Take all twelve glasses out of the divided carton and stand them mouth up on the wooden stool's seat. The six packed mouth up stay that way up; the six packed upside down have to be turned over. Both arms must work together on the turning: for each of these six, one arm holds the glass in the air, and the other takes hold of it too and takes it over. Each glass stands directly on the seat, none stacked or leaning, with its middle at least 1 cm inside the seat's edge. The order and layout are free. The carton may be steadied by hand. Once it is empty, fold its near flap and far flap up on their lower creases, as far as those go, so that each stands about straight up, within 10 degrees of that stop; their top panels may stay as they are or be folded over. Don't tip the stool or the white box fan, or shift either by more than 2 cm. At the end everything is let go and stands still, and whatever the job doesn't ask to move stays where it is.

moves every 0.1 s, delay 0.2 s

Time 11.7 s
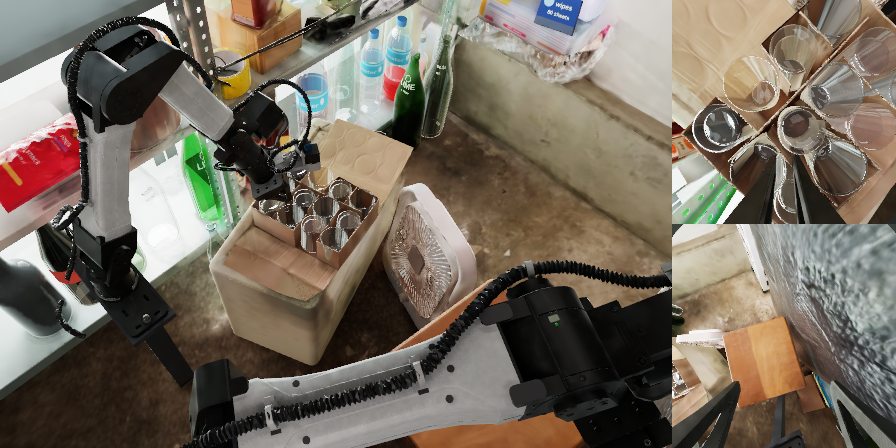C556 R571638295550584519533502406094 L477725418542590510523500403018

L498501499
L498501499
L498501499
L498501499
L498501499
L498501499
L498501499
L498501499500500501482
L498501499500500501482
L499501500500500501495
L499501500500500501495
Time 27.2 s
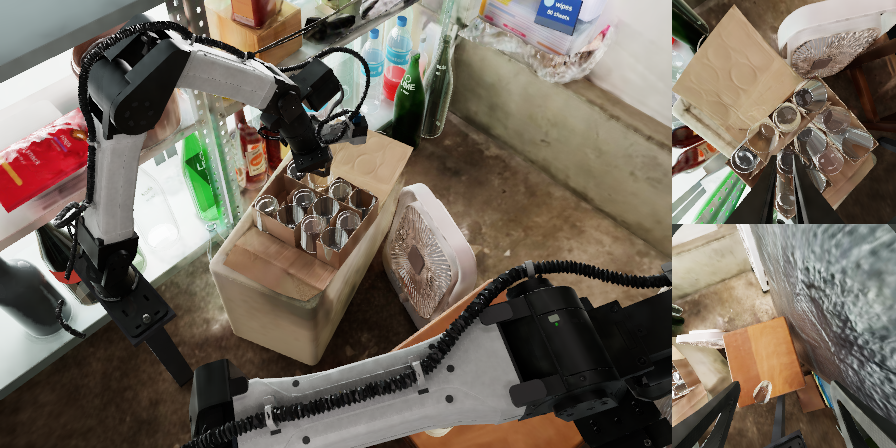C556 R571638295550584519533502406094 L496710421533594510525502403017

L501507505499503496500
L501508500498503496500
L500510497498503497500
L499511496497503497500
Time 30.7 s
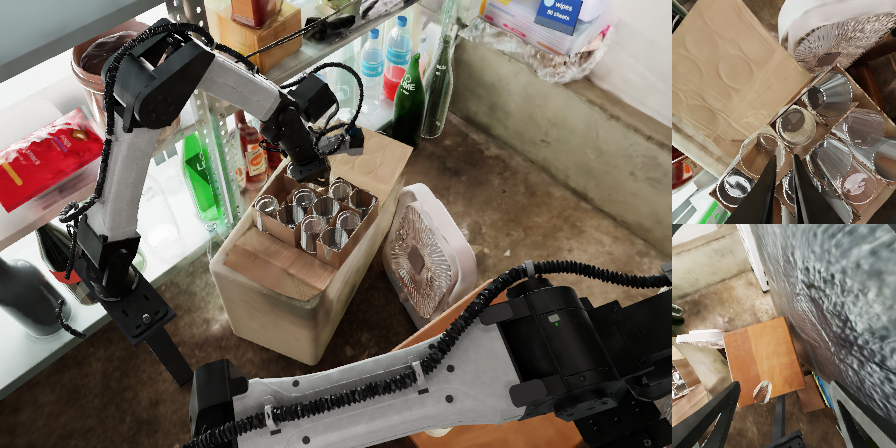C556 R571638295550584519533502406094 L495720424536593508523499403017

L500513502
L502512503
L502512503503500498500
L502511503502500498500
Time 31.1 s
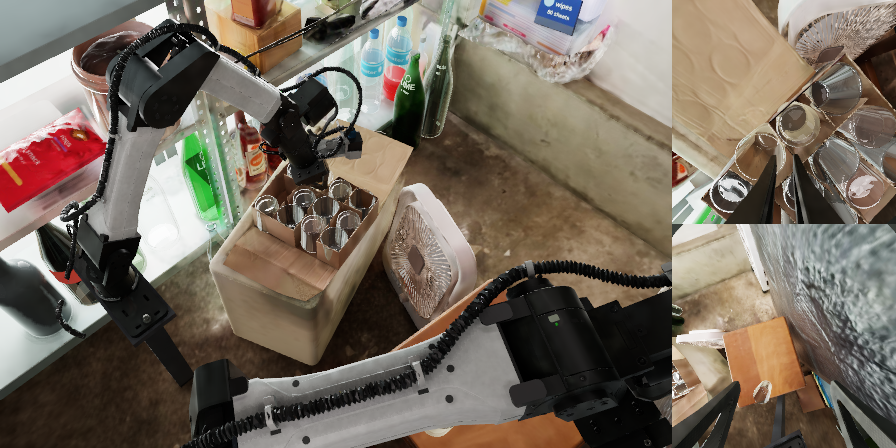C556 R571638295550584519533502406094 L494723424535594507523498403017

L501509502
L499508500
L499507500
L499507500
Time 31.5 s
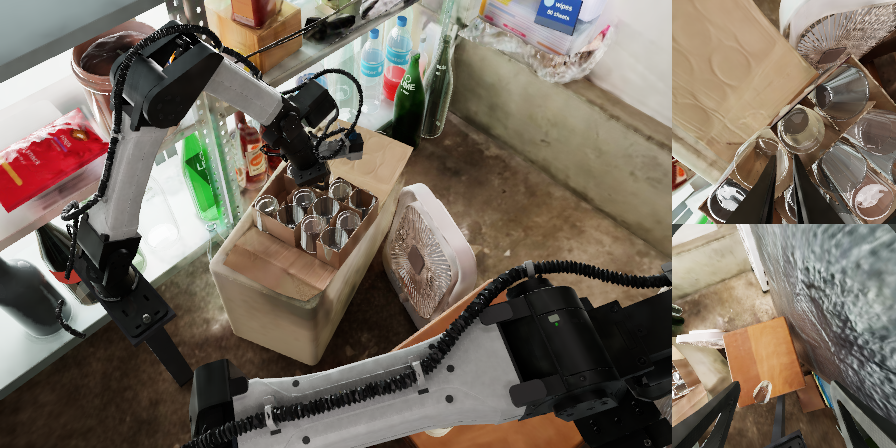C556 R571638295550584519533502406094 L495724425536593507523499403017

L499507500
L498507499
L498505499
L499502500
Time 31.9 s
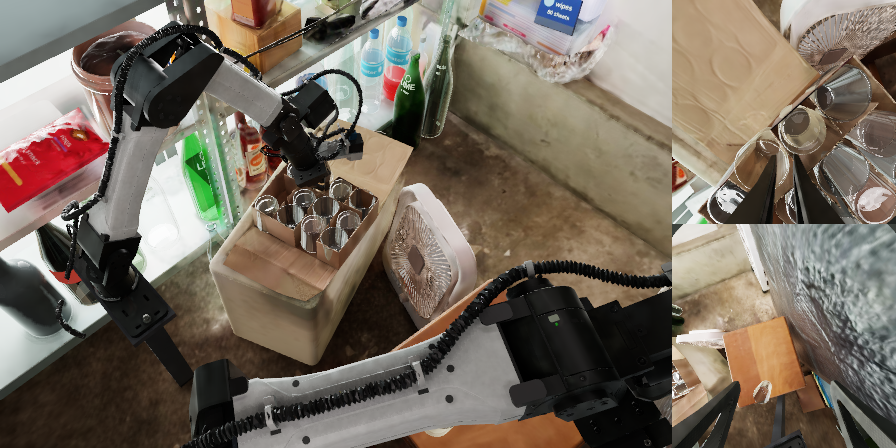C556 R571638295550584519533502406094 L495725425536593508523499403017

hold
hold
L500500500500500500482
L500500499500500500482
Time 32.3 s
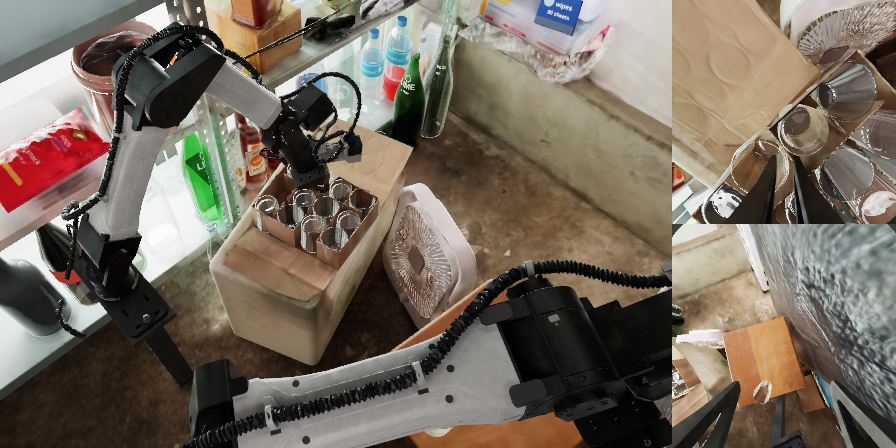C556 R571638295550584519533502406094 L495726425537593508523500403017

L499500499500500500495
L499500499500500500495
L499500499500500500495
L500490500
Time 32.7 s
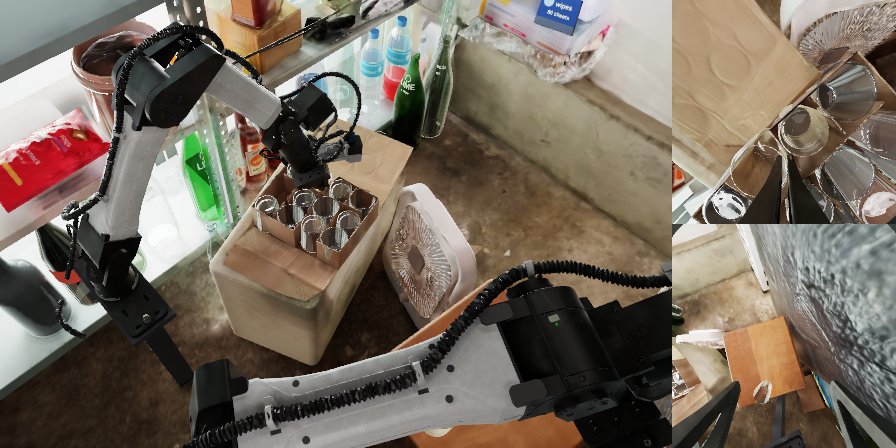C556 R571638295550584519533502406094 L495726425537593509523500403006

L501480501
L501468501
L502456501
L503444503
L507435506503500498495
L507428503503500497495
L505425499
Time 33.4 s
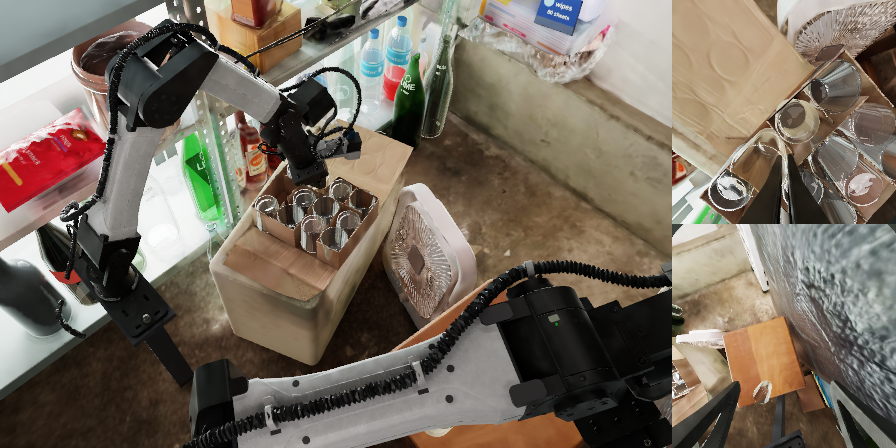C556 R571638295550584519533502406094 L494721424535594506523498403006

L509424481501502499495
L515424466501504499495
L519436455501505500495
L520449451501505500495
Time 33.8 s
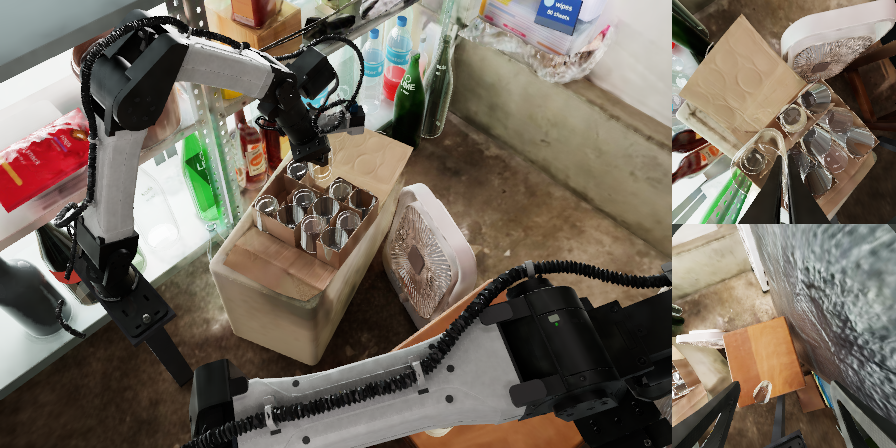C556 R571638295550584519533502406094 L496704424536593508522499403006

L516460456501503500495
L509468471
L510469473502499499495
L514468470503500498495
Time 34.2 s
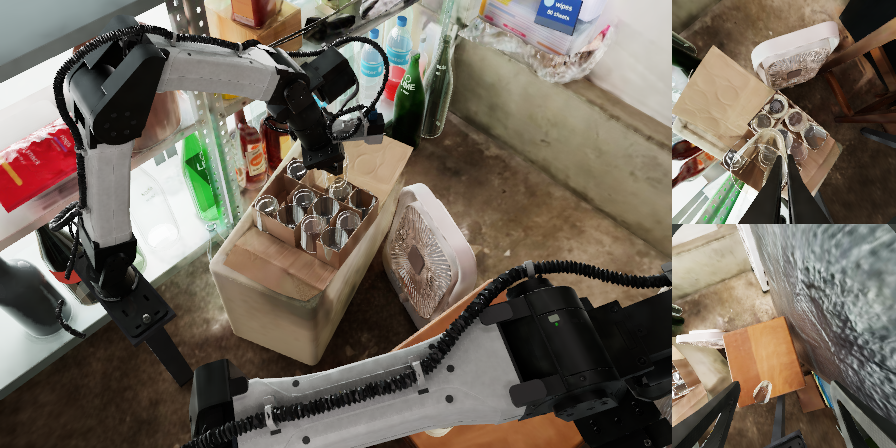C556 R571638295550584519533502406094 L503695408536593503513498401006

L518466463503501498495
L516467469503501497495
L516467471503500497495
L517466471504500496495
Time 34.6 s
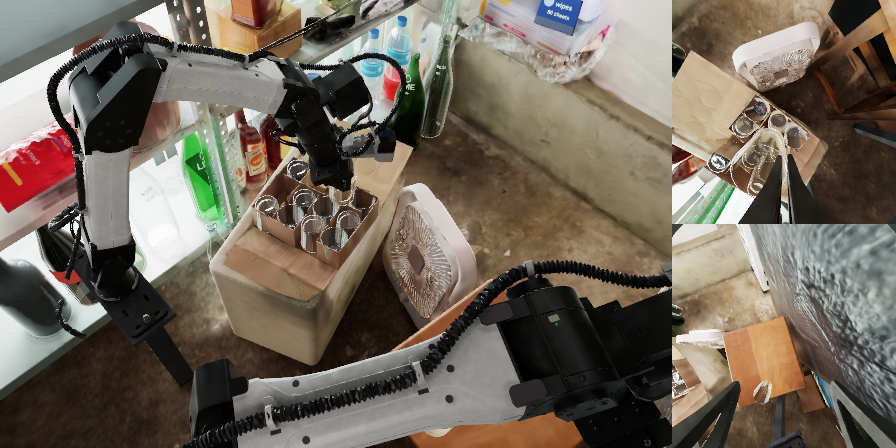C556 R571638295550584519533502406094 L506694398534594500509497400006

L520465466504500496495
L518467471504500495495
L518467470503500495495
L518468470503500495495
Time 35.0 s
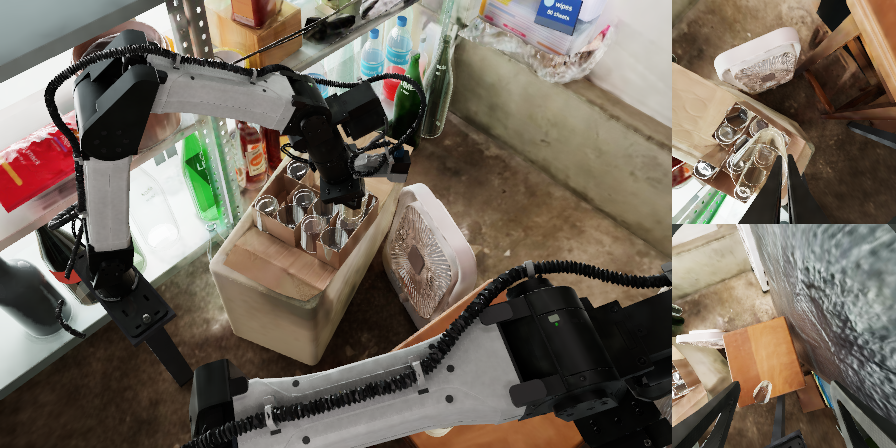C556 R571638295550584519533502406094 L511692387534594499504498400006

L521468466503500495495
L519470471503500496495
L518474470502500497495
L517478469502500498495
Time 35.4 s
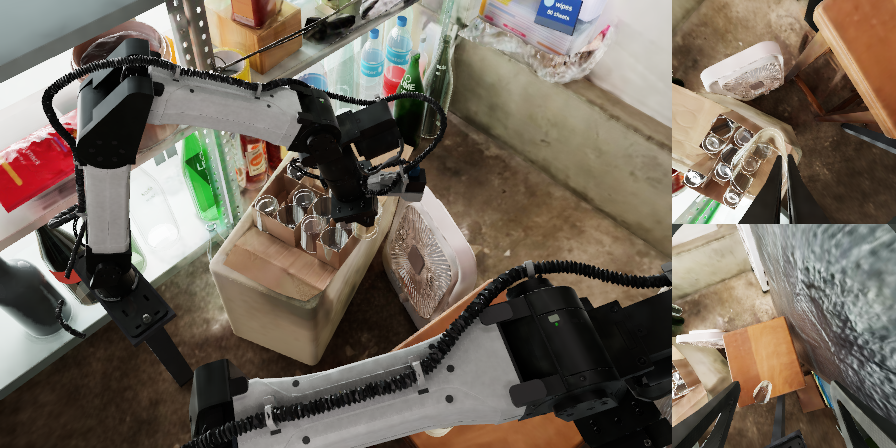C556 R571638295550584519533502406094 L516689376535593498500498400006

L518482465502500499495
L515486470
L514487469502500500495
L515486470502500500495
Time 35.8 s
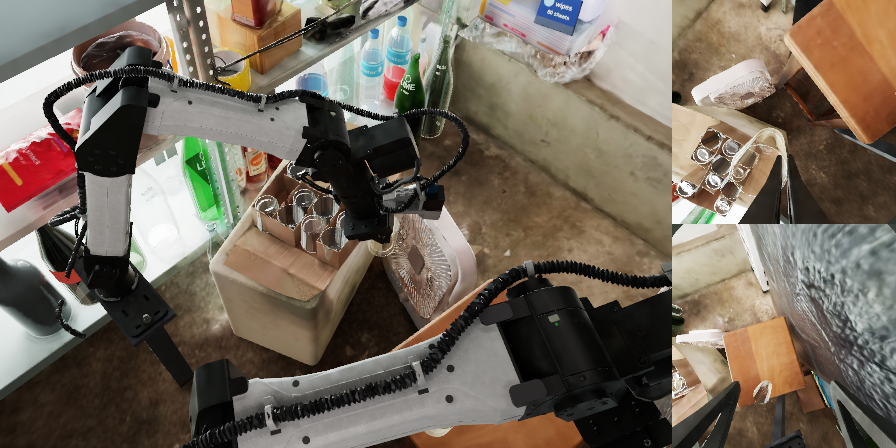C556 R571638295550584519533502406094 L522685365538593497495498400006

L519485465503501500495
L516486470
L515486469502500500495
L513487469502500500495
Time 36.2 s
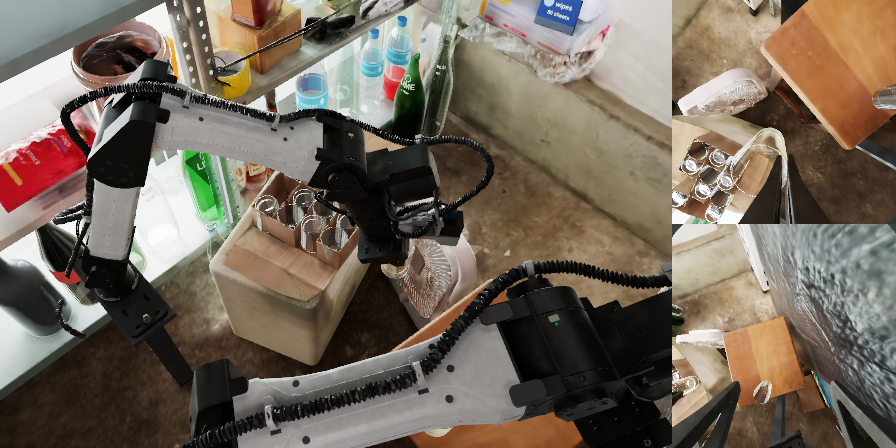C556 R571638295550584519533502406094 L527685354537593495490499400006

L517486465502500500495
L513487470
L513488468502501500495
L513489468502501500495
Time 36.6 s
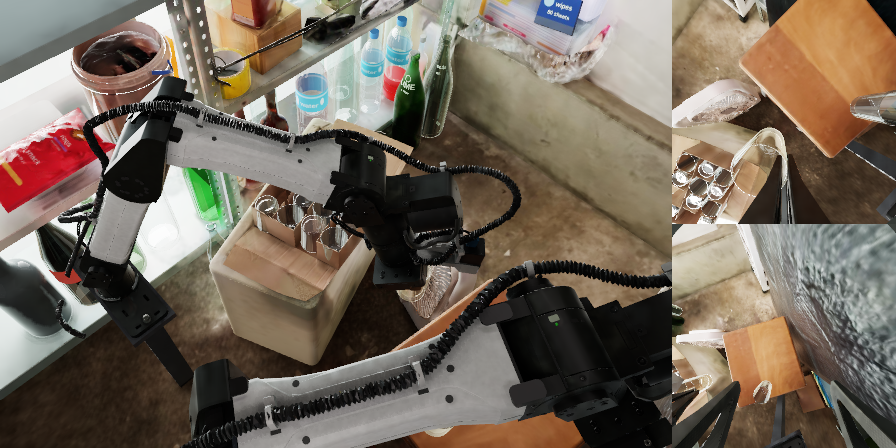C556 R571638295550584519533502406094 L532684343537593493486498401006

L517490464503501500495
L511491472
L508496473503500500495
L507499475503500500495
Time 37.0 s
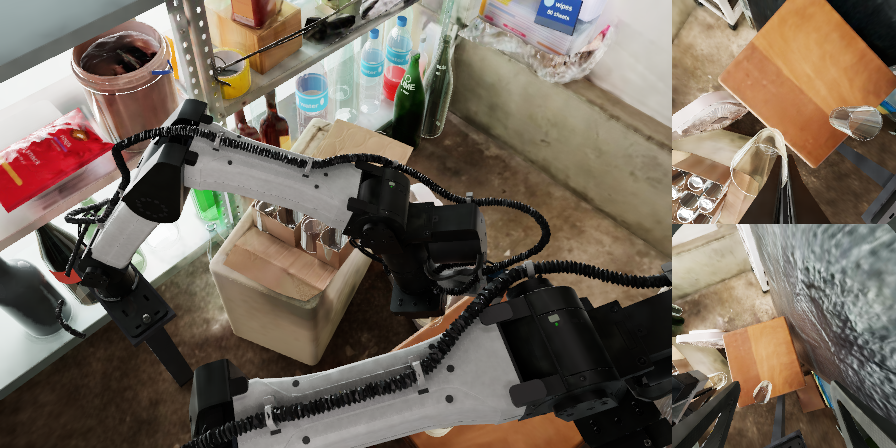C556 R571638295550584519533502406094 L538683332537593492481498402006

L508497481
L506504487
L502507492502498499495
L503509495502497499495
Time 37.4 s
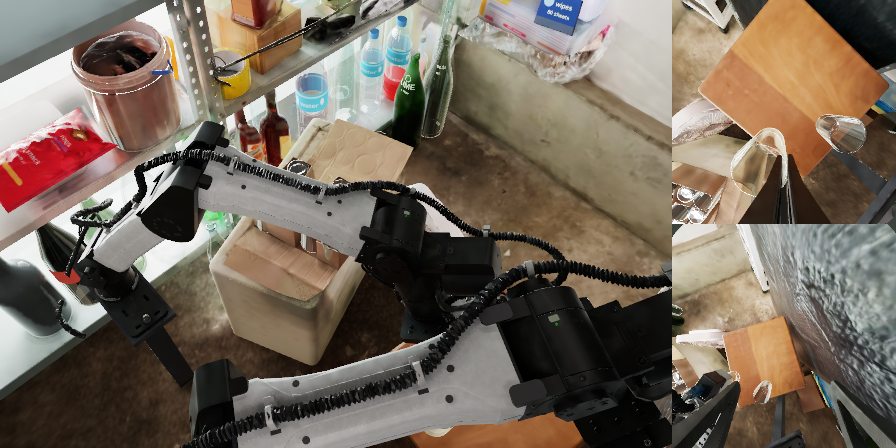C556 R571638295550584519533502406094 L540686324536593491478499402006

L504510496502497498495
L505511496502498498495
L505509496502498497495
L506507496502498497495
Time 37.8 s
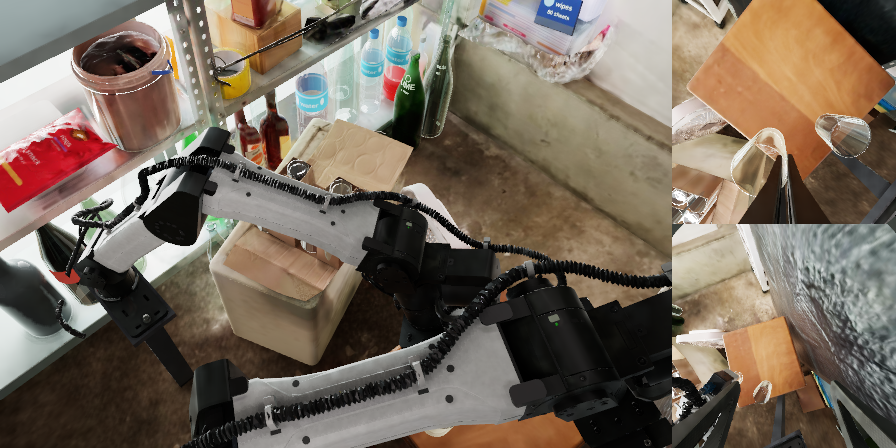C556 R571638295550584519533502406094 L539690324534594491479499402006

L506506496502498496495
L506505496502498496495
L505505496502498497495
L506503496502498496495
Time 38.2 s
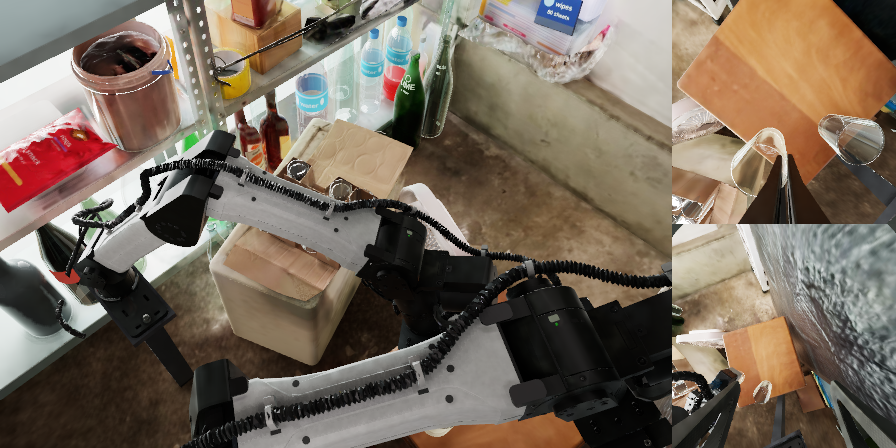C556 R571638295550584519533502406094 L539693324534594491479499402006

L506500496502498496495
L505499496502498497495
L505497496502498497495
L505496496501498497495
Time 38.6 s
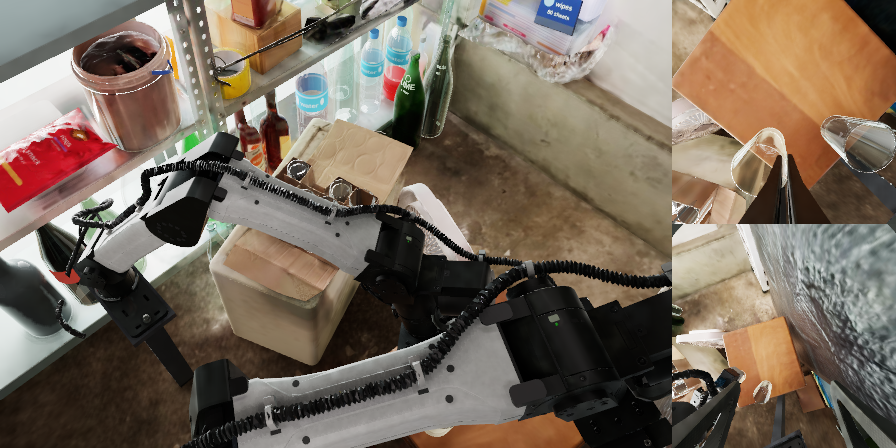C556 R571638295550584519533502406094 L539696324534594491479499402006

L505496496502498497495
L505496496502498497495
L505496497501498497495
L504496498
L504496500
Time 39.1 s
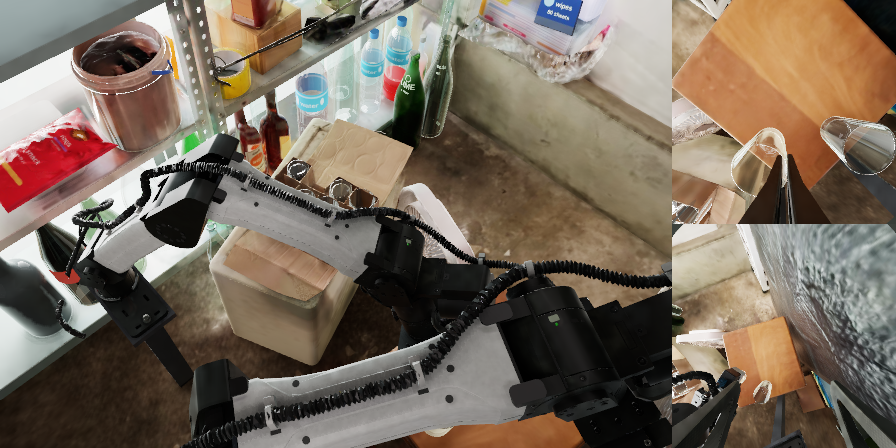C556 R571638295550584519533502406094 L539696323535593492479500402006

L503497501
L502497501
L501498501
L501498500
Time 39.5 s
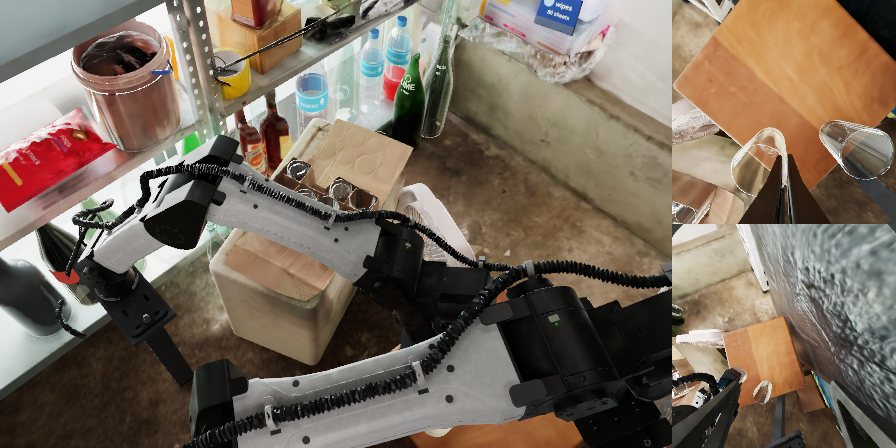C556 R571638295550584519533502406094 L540695322536593493481501402006

L501498500
L501498500
L501498500
L501498500
L501498500
L500498500
L500498500
L500498500
L500500500
L500502500
L500504500
L500506500
L498507500500501501514
L497507500500501501513
L496508500501501502510
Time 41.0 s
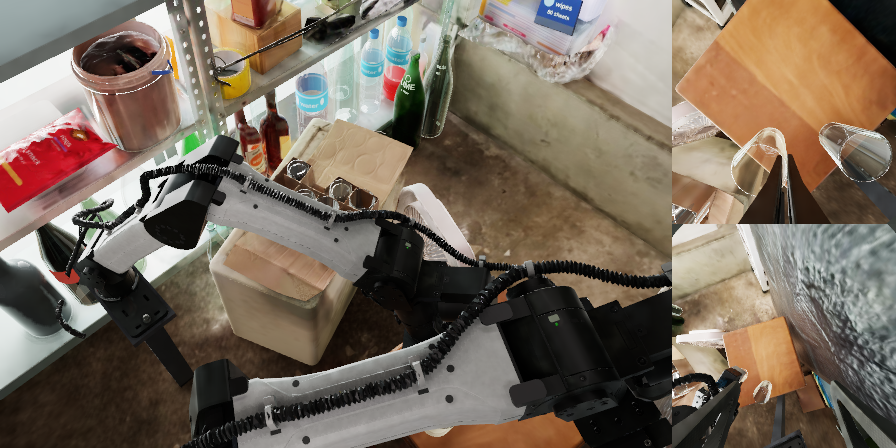C556 R571638295550584519533502406094 L541695322538592493481500402006

L495508500
L494508501
L495508502
L495493502
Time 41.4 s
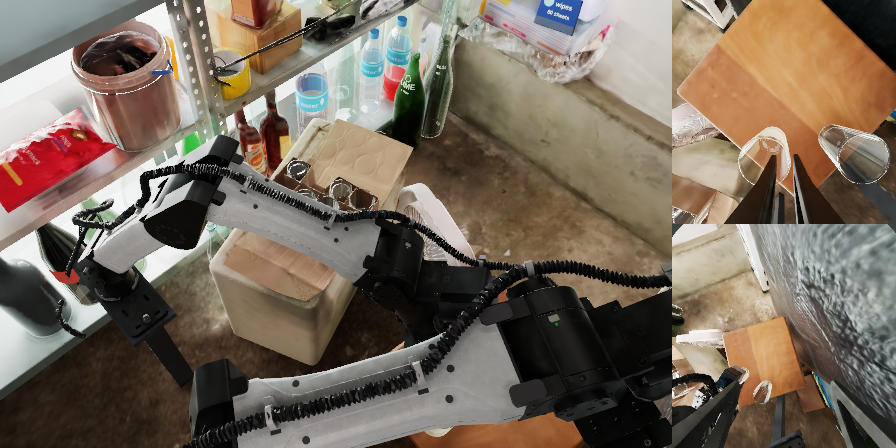C556 R571638295550584519533502406094 L542695322539592493481500402017

L495477501
L488463513501498503500
L482456526501496503500
L470472538501495505500
L467476547501493503500
L466481549500493502500
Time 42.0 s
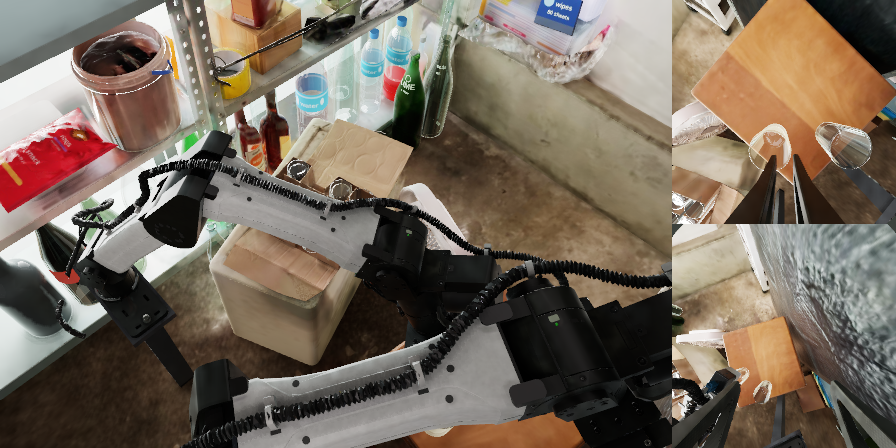C556 R571638295550584519533502406094 L541689324538592494482501402017

L477484532500496500500
L483489527499497498500
L484494528499497497500
L479496534499496497500
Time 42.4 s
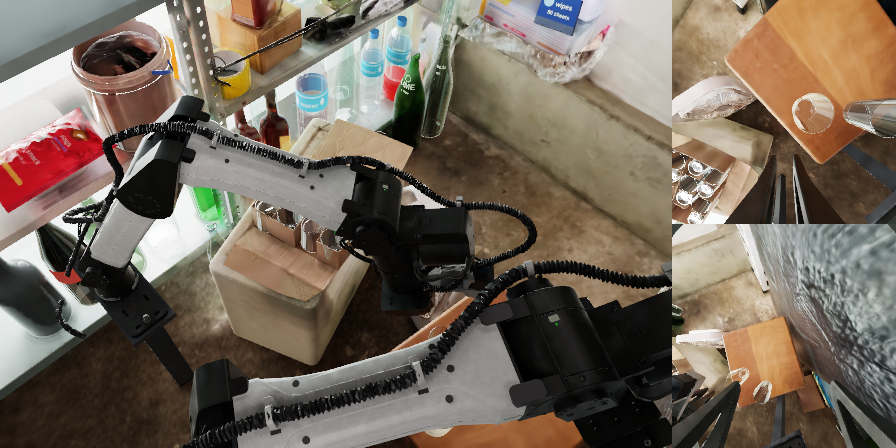C556 R571638295550584519533502406094 L532687338533594498491501400017

L487490528499497496500
L490487528499497495500
L489489527499497494500
L481494533499497496500
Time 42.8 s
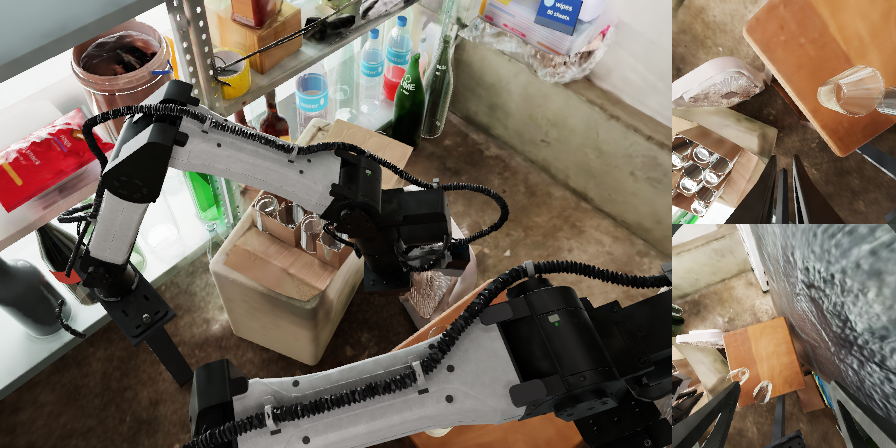C556 R571638295550584519533502406094 L526691348531595501496502400017

L486492527499497496500
L488491527498497495500
L487492526498498495500
L481496530498497496500
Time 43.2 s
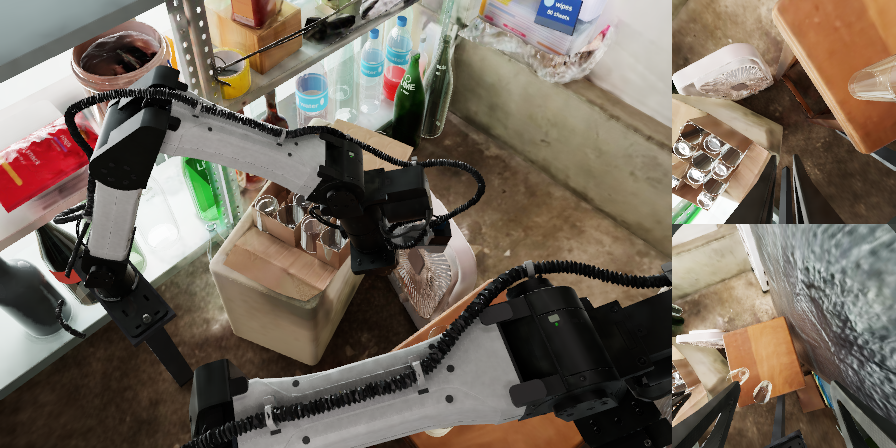C556 R571638295550584519533502406094 L521693359531595503502503400017

L487493524498498496500
L488493524498498495500
L487494524498499495500
L481497530498498496500
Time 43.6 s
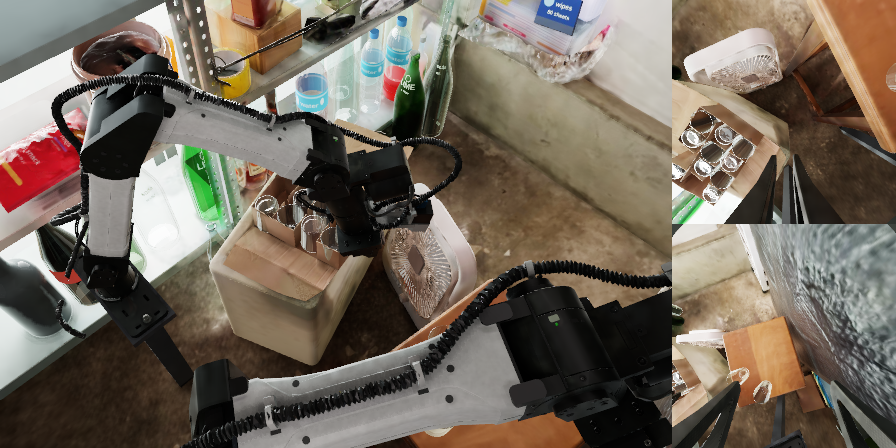C556 R571638295550584519533502406094 L516696369530595505508503400017

L486494524499498496500
L488494524499498496500
L487496524499499495500
L483499529498498496500
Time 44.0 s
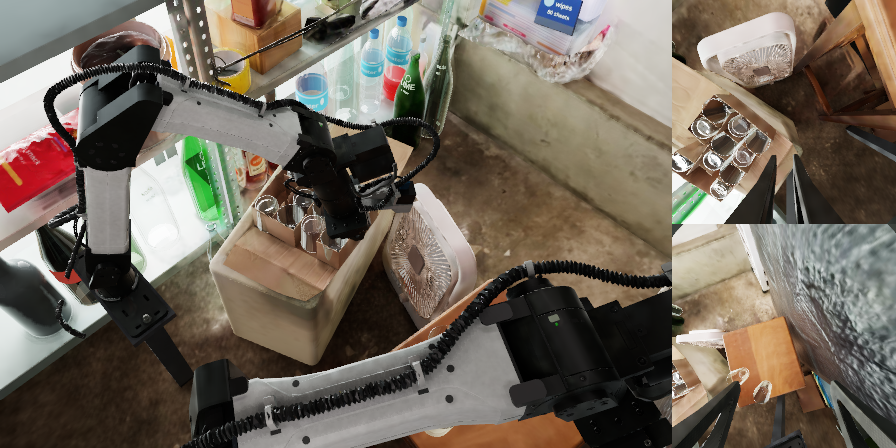C556 R571638295550584519533502406094 L511698379529595507514503401017

L486496523499498496500
L488499522499498496500
L489503521499499495500
L485508526499498496500
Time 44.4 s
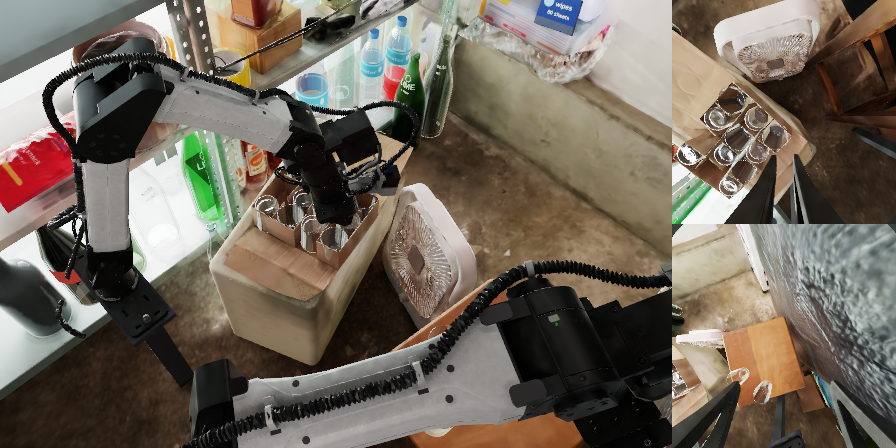C556 R571638295550584519533502406094 L505702388528596508520503402017

L488504521499499496500
L493511514499500496500
L497518506498502496500
L497524504498502497500
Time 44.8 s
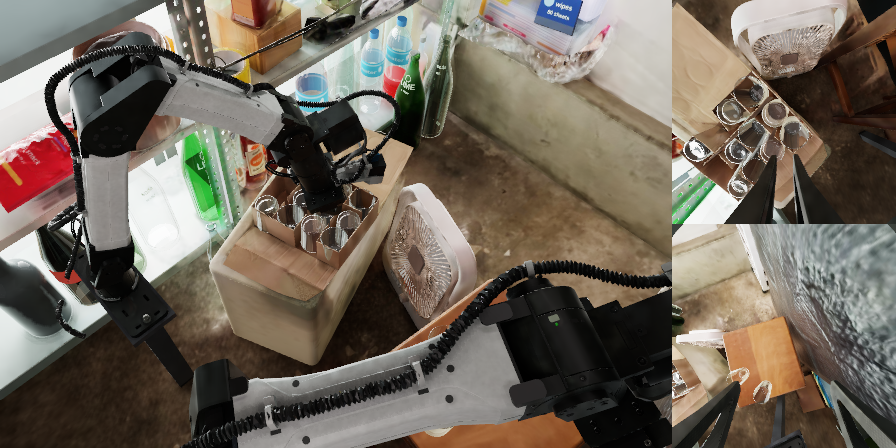C556 R571638295550584519533502406094 L501705397529595510524503403017

L496526505498501498500
L497521503
L499516500498502498500
L500514498498502498500
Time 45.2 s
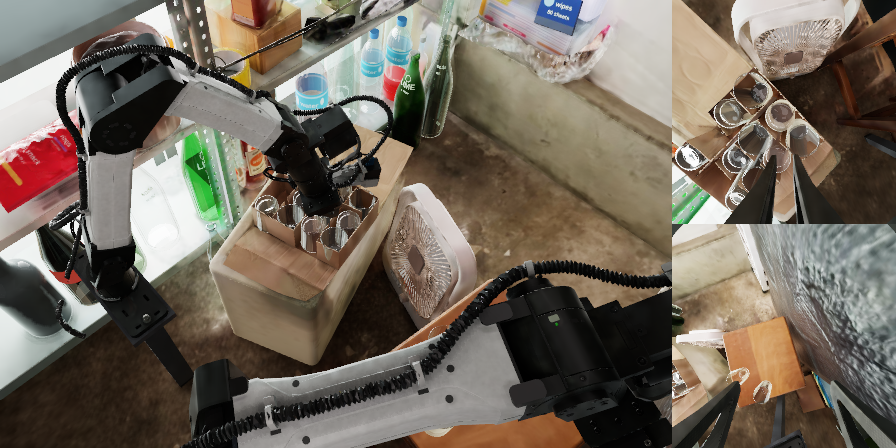C556 R571638295550584519533502406094 L500712399530595511525503403017

L499515497497502499500
L498516497497502500500
L497515496497501500500
L497513496497501499500
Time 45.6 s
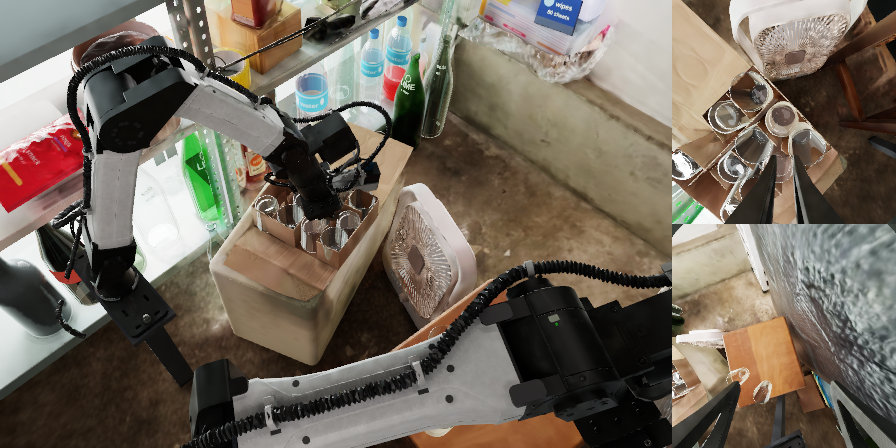C556 R571638295550584519533502406094 L500715399531594511524504403017

L496513496497501500500
L497512496497501500500
L497510496497501500500
L496507496497501500500
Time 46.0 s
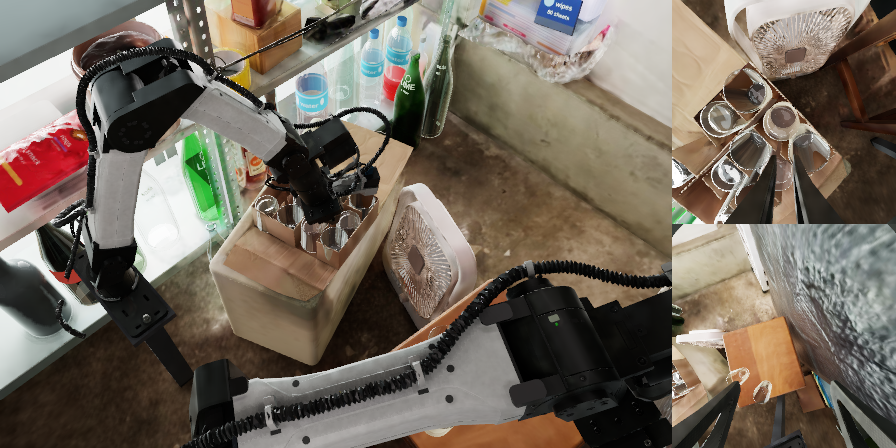C556 R571638295550584519533502406094 L500718400531594511524504403017

L496505496497501500500
L495505495496501500500
L495505495496501500500
L495505495496501500500
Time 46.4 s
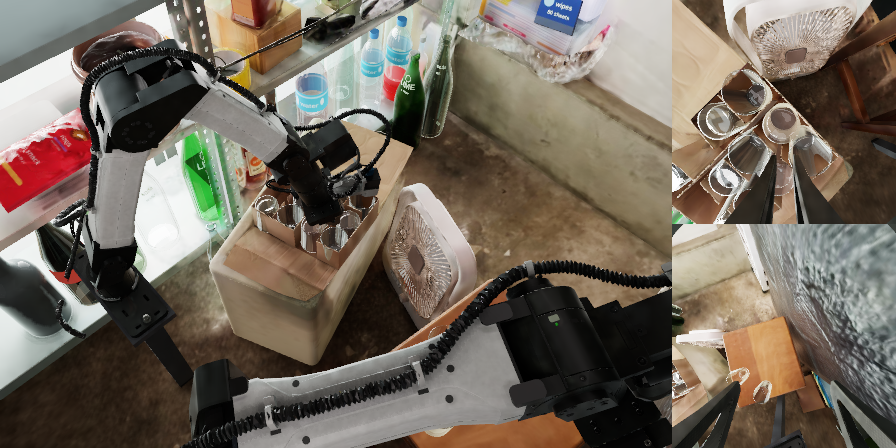C556 R571638295550584519533502406094 L501719400532594512524504403017

L496504496497501500500
L498503497
L499501498
hold
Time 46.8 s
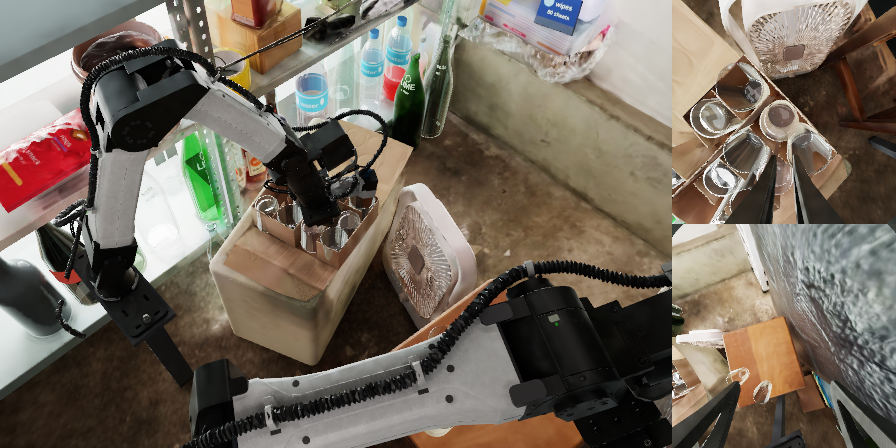C556 R571638295550584519533502406094 L499720399532594509524501403017

hold
hold
hold
L500502500
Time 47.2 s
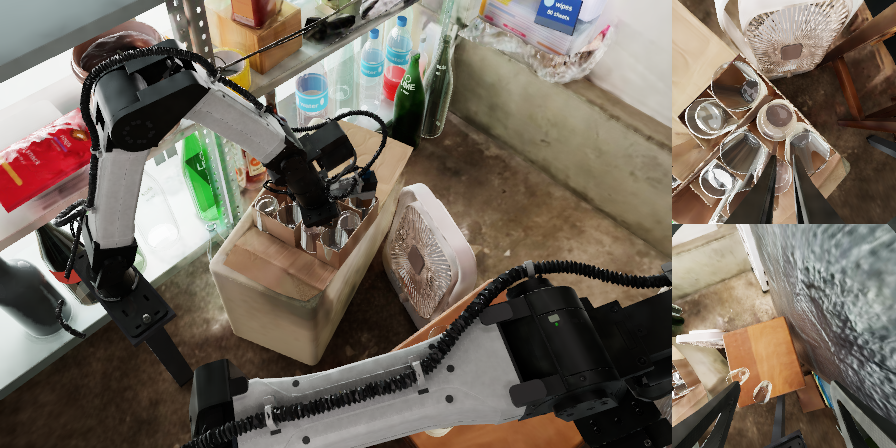C556 R571638295550584519533502406094 L499720398532594508523500403017

L500504499500499501500
L500508499
L500510499
L500510499
L501509500
L501508500
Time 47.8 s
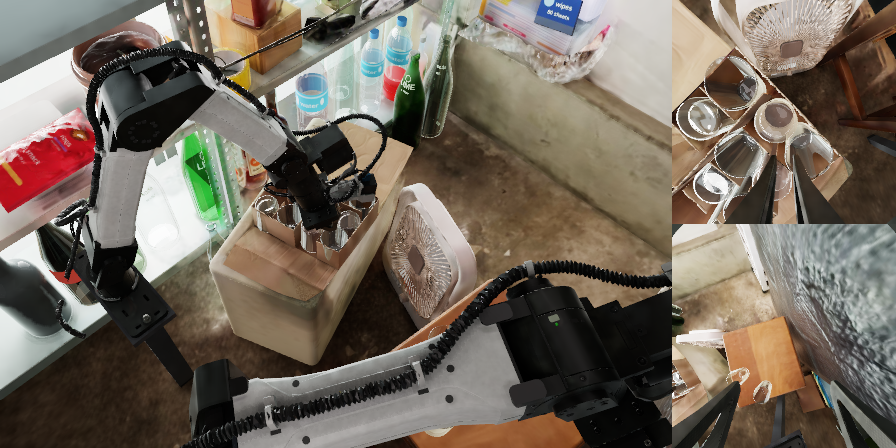C556 R571638295550584519533502406094 L499723398531595508523500403017

L502508500
L502507500
L501505500
L500503499
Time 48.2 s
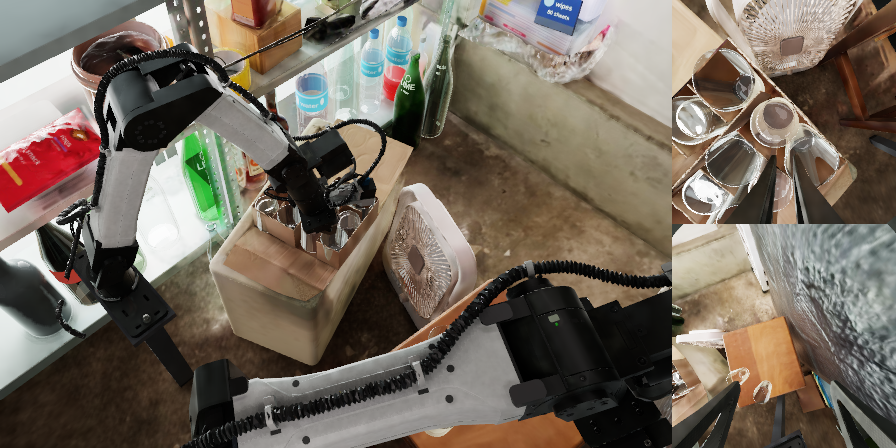C556 R571638295550584519533502406094 L499725398532595508523500403017

L499502499
L499502499
L499502499
L499502499
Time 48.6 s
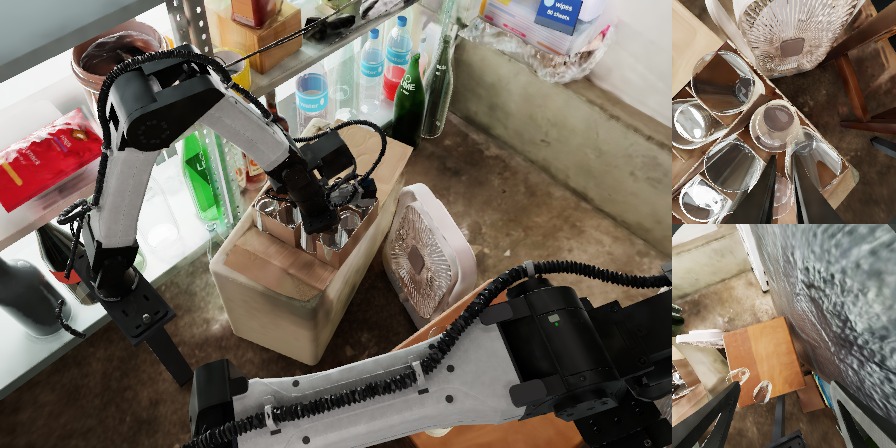C556 R571638295550584519533502406094 L500726398532594508523500403017

L498501499
L498501499
L498501499
L498501500
L498501500
L498501500
L498501500
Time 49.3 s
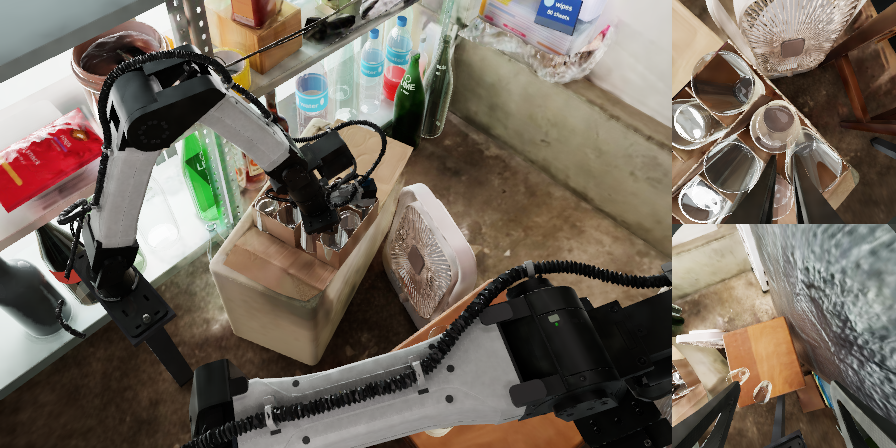C556 R571638295550584519533502406094 L500726399532594508524500403017

L498501499500499501482
L498501499500500500482
L498500499500500500495
hold
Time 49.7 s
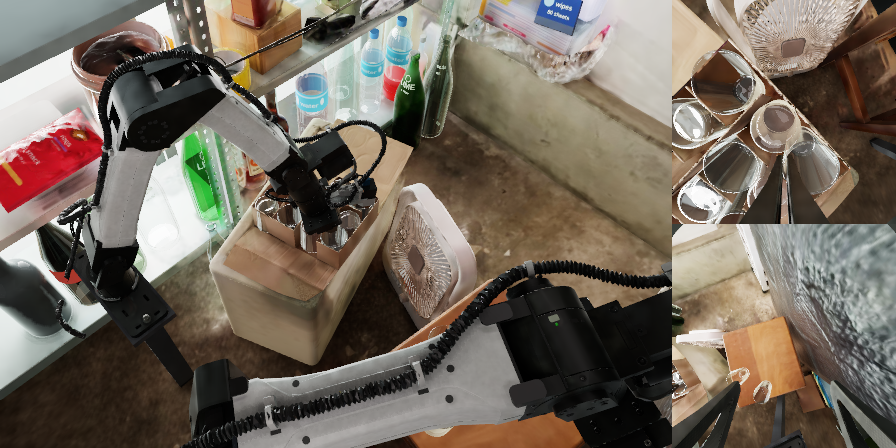C556 R571638295550584519533502406094 L500726399532594508524500403005

hold
L499491500
L500481500
L501470500
L502458501
L505448503
L507441503
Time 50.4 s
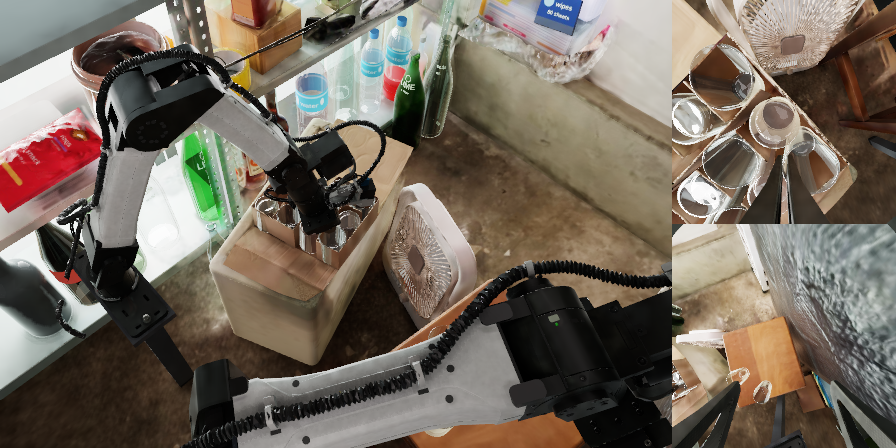C556 R571638295550584519533502406094 L498725398531595508525500403005

L508436502501501497496
L508432501501501497496
L512426489501503497496
L515421478501506496496
